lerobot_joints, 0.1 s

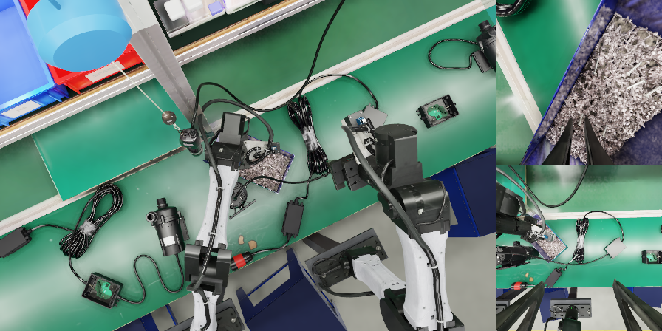R joints -14 79 99 -85 -6 -10, 278 -281 313, 45 0 -89, -3 -100 -1, 92. L joints -34 143 124 -59 12 76, 424 -97 35, 6 -29 -96, -93 34 -16, 15. Camera 286 -40 1087, 9 -4 -100, -43 -90 0
{"right_j1.pos": -13.9, "right_j2.pos": 78.7, "right_j3.pos": 99.4, "right_j4.pos": -84.9, "right_j5.pos": -5.5, "right_j6.pos": -10.3, "right_grip.pos": 100, "left_j1.pos": -34.1, "left_j2.pos": 142.6, "left_j3.pos": 124.2, "left_j4.pos": -59.5, "left_j5.pos": 12.4, "left_j6.pos": 75.9, "left_grip.pos": 16}

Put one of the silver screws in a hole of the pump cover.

{"right_j1.pos": -13.9, "right_j2.pos": 78.7, "right_j3.pos": 99.4, "right_j4.pos": -84.9, "right_j5.pos": -5.5, "right_j6.pos": -10.3, "right_grip.pos": 100, "left_j1.pos": -34.2, "left_j2.pos": 142.7, "left_j3.pos": 123.6, "left_j4.pos": -59.2, "left_j5.pos": 12.2, "left_j6.pos": 75.7, "left_grip.pos": 15}
